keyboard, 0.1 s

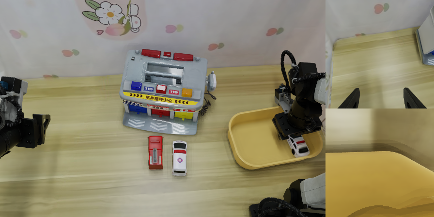R 378 731 316, 18 98 -3, 96 -17 21, 60. L -308 572 289, 9 68 73, 99 0 -12, 63. Camera 752, 0 88 48, 100 0 0

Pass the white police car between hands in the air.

R> j2 x6 L> x1
